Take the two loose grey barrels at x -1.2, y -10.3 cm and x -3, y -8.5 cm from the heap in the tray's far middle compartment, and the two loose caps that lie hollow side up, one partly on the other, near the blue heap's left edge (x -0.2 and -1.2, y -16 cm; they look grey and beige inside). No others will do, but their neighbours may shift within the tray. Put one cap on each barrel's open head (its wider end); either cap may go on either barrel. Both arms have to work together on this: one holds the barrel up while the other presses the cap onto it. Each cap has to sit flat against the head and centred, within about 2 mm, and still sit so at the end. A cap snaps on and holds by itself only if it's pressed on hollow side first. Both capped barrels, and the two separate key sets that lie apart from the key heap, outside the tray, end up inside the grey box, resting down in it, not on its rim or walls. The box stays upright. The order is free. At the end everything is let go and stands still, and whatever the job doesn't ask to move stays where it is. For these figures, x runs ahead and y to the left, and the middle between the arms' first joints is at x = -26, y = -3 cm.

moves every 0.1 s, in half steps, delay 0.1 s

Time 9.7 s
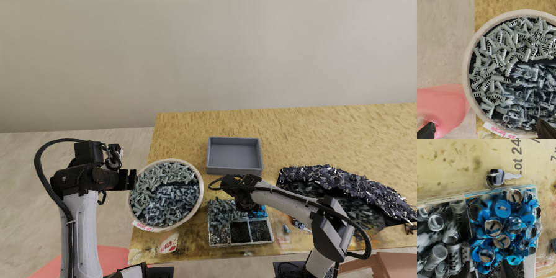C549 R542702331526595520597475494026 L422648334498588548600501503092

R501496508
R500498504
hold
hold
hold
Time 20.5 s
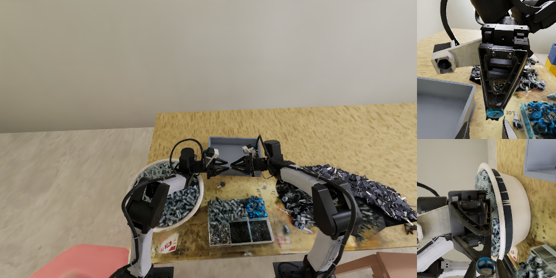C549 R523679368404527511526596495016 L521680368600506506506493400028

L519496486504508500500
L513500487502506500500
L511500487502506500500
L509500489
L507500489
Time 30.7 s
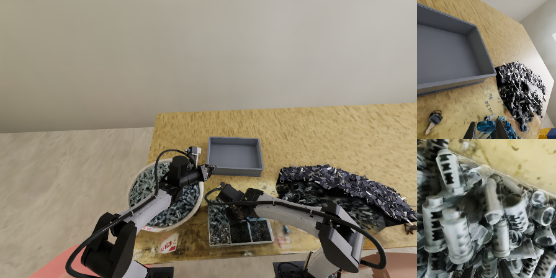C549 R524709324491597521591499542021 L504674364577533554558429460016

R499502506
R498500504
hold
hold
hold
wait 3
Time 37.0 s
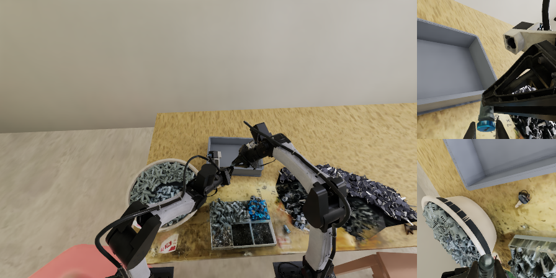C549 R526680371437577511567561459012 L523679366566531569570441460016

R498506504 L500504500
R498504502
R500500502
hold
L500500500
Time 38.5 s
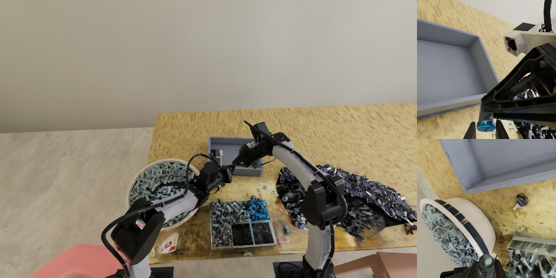C549 R527681372437577511568561458012 L525680369565532569571442460016

R494498495 L502498504
R494498495 L500496498
R494498495 L497496492
R494498495 L495498492
R494498495 L495498492
R494498495 L495498492
R494498495 L495498492
R494498495 L495498492
R494498495 L495498492
R496498494 L495498492
R496498496 L495498492
R498500496 L497500494
L500502496
L502502496
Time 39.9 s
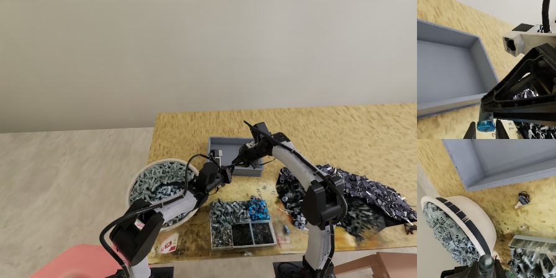C549 R526680372436576510567561458012 L524680368565532569571442460016

hold
L502502498498502500514
L500502498498500500509
R506502503
R511504507
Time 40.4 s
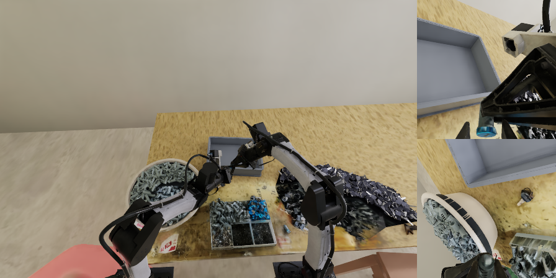C549 R524680371435576509567562459012 L524680368565532569571442460026

R511504507
R510502505
R510502505
R508502505 L478492474
R508502505 L453486446
R520506526505500494500 L443484449510520501500
R534512543507500491500 L447482468522538504500
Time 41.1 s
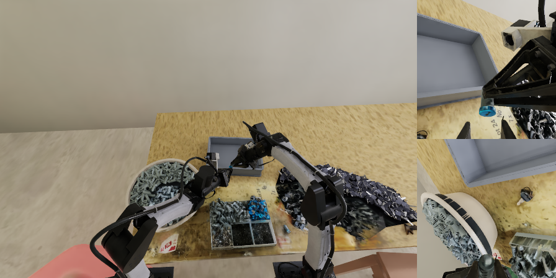C549 R524680370435576508567561458012 L519677361567531568569441458026

R557538583524490470500 L455500494537562511500
R578566618538480451500 L462514501547578514500
R594590634549472436500 L474516500559590513500
R602600636554468427500 L484528495565596514500
R588604613545474438500 L488512495577596507500
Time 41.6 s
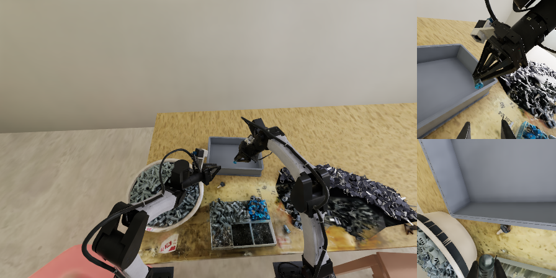C549 R533692387453587514584549477012 L508677366588518545548461421026

R572604594534480451500 L484490495588596500500
R552606572521488466500 L491492487564572499500
R539612555512494477500 L496498480540546499500
R533598535507498483500 L504500480520528498500
R534586517501502486500 L503500494512514499500
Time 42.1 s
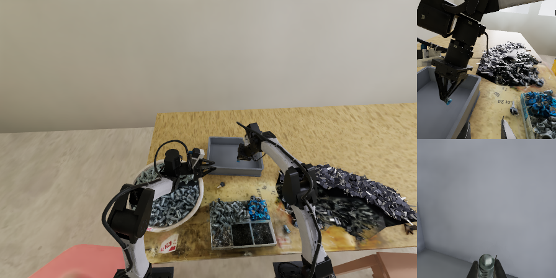C549 R537711399465591524592538492012 L505675365599506512512493401026

R533560509499502488500 L502504504506508499500
R531538511501502490500 L501508508
R529526514501502490500 L501508510
R529524514501502490500 L499506506
R529522514501502492500 L499502506
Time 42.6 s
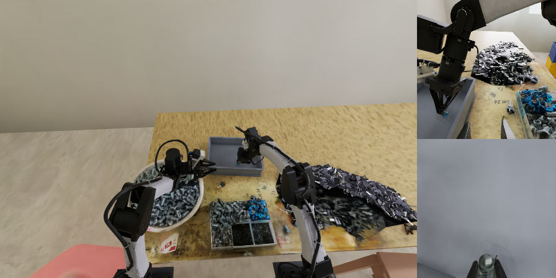C549 R538715399466591523593537492012 L506676365600506508508496400026

R529522514501504492500 L498500504
R525520512501504492500 L498500504
R517514509501502494500
R506506503
hold
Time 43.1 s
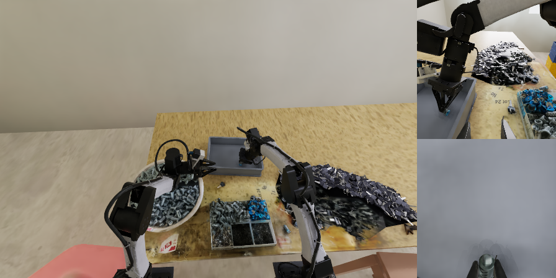C549 R541718400469592524594534491012 L506676365600506508508496400026

hold
hold
hold
R500502500498500500514
R500502500498500500514
R498500500500500500508
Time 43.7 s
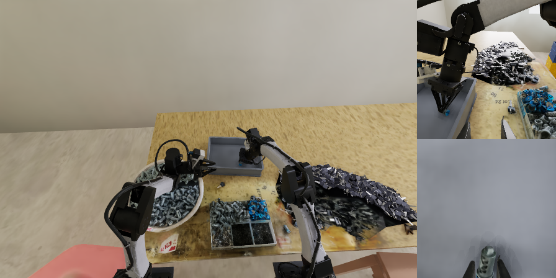C549 R542719400470593524594533491025 L506676365600506508508496400026

R498492500
R498488502
R498488502
R501438492
R505388484
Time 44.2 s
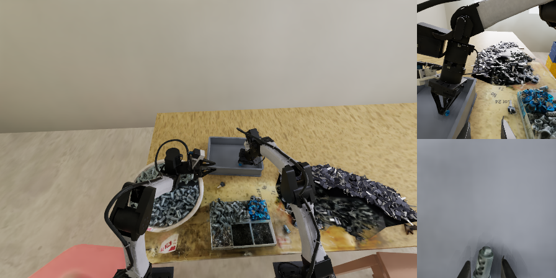C549 R542719399471593521594532490025 L506676365600506508508496400026

R503364468506502499500
R499348460514504497500
R497376418513508489500
R496424378506512479500
R489468348498514474500
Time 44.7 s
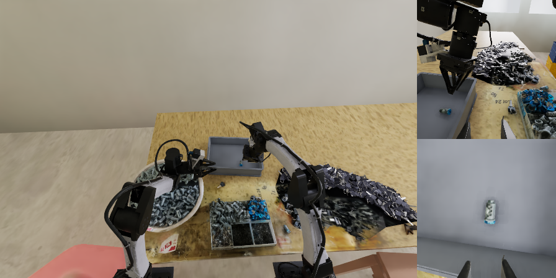C549 R544700382480596521597523488025 L506676365600506508508496400026

R491486346498516472500
R501488351499520470500
R506480355503522470500
R508480355503524470500
R509482353501526470500
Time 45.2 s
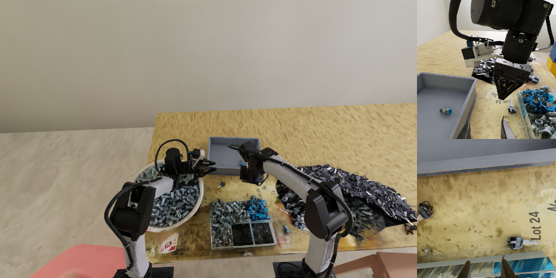C549 R542699353499599517599503484025 L506676365600506508508496400026

R512488356503526470500
R512490358506528471500
R514514402508524479500
R518538448509522489500
R520534480508518495500
